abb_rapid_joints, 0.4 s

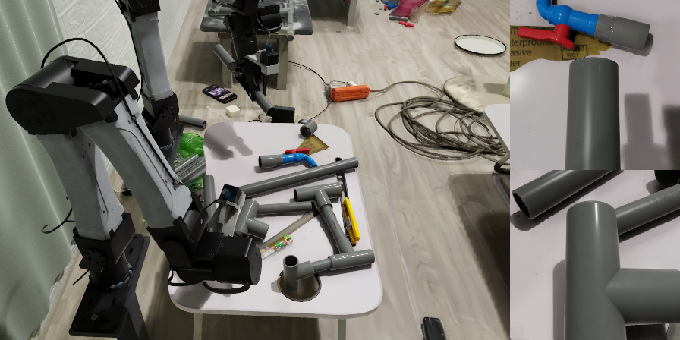R joints -12 87 19 -10 -56 -76, 217 -102 24, 29 79 -55, 94 -34 0, 33. L joints 36 87 63 -69 30 94, 246 273 130, 25 -43 -87, -85 -53 2, 27. Camera 275 -654 653, -3 77 -64, 100 4 0
T_ROB_R: MoveAbsJ [-11.9,87.2,19.3,-9.9,-56.0,-75.7], vmax, fine, tool0;
T_ROB_R: g_MoveTo 33.2;
T_ROB_L: MoveAbsJ [35.8,87.0,63.3,-69.4,29.9,94.0], vmax, fine, tool0;
T_ROB_L: g_MoveTo 26.6;

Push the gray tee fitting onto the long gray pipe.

T_ROB_R: MoveAbsJ [-11.5,79.6,22.4,-22.0,-53.8,-76.1], vmax, fine, tool0;
T_ROB_R: g_MoveTo 0.0;
T_ROB_L: MoveAbsJ [27.6,82.8,58.9,-68.0,27.0,93.2], vmax, fine, tool0;
T_ROB_L: g_MoveTo 0.0;
